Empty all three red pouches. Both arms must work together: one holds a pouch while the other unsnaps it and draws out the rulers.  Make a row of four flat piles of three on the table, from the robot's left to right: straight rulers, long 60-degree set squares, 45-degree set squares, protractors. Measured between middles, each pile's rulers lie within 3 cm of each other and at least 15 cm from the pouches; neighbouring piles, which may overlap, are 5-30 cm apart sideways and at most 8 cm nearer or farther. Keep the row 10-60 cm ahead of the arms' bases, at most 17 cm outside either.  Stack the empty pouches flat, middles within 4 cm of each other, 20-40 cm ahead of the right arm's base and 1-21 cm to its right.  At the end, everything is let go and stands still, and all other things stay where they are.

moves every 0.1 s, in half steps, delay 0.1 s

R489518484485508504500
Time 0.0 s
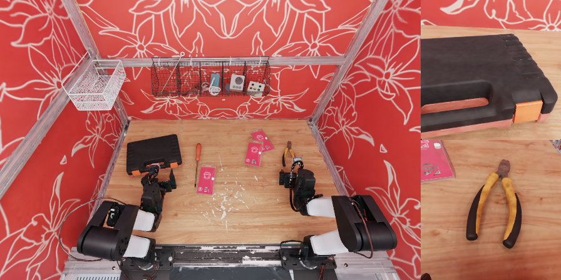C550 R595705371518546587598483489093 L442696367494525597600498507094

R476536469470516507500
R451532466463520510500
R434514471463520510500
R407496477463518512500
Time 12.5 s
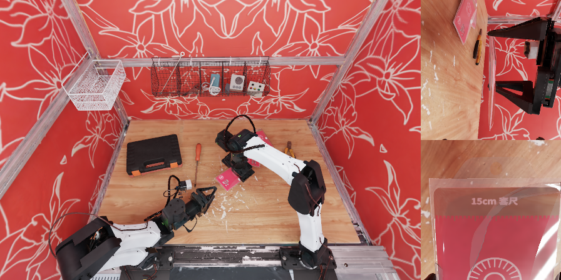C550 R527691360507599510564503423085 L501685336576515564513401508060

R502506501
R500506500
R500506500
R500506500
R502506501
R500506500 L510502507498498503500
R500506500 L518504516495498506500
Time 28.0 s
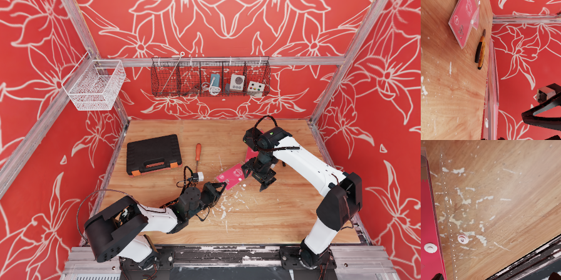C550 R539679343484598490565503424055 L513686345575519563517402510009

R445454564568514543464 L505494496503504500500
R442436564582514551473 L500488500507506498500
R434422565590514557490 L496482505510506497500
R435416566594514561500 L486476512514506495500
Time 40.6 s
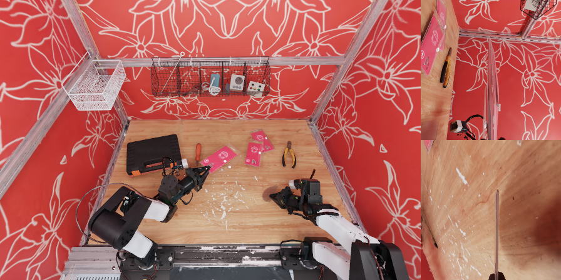C550 R564709342443564551548577457001 L496677360576499564494400505009

R496496502502498504500
R494496501
R496496499
R496498499
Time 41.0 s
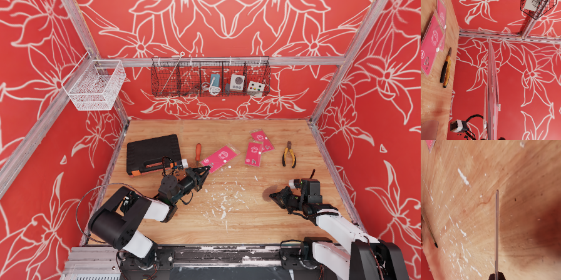C550 R564708342442564551548577458001 L496677360576499564494400505009

hold
hold
hold
hold
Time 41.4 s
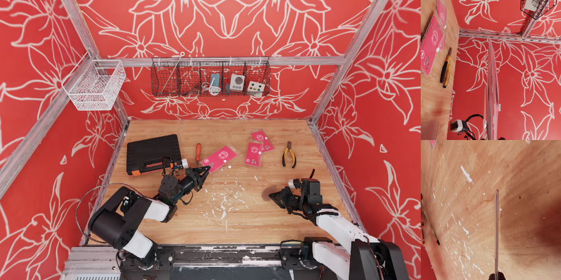C550 R563708342441563551547578459001 L496677360576499564494400505009

hold
R502500501499500502522
R502500501499500502522
R500500500500500500514
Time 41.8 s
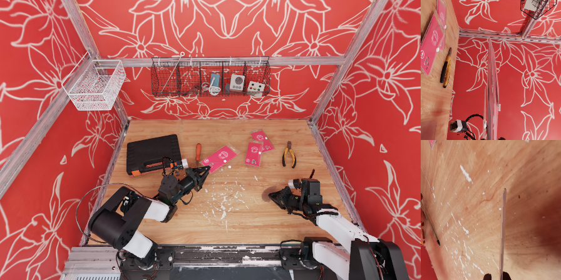C550 R563709342441563551547578458022 L496677360576499564494400505009

hold
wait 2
R497502490498496499500
R493506480494490501500
R512502481493500502500
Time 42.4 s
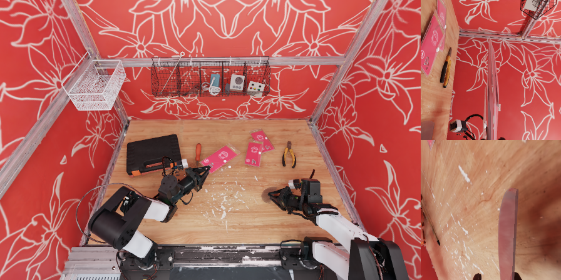C550 R563708342440563550547578458022 L496677360576499564494400505009

R530498483493510502500
R533470510505528504500
R523448532516538505500
R454434538520528513500 L500504500502500504500
